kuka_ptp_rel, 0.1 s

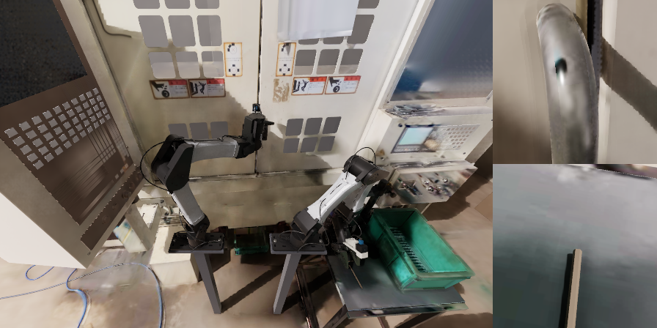R joints -63 136 44 -18 53 113, -27 -435 35, -80 -18 -57, -23 97 2, 51. L joints -46 82 61 13 -42 -5, 379 -34 465, 99 -6 -11, -6 -100 0, 12. Camera -408 -1 869, 78 1 -62, 1 -100 0

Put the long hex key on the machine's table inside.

R: PTP_REL {A1 -0.01, A2 -0.03, A3 0.08, A4 -0.26, A5 0.00, A6 0.15}
R: GRIP(50.3)
L: GRIP(0.0)
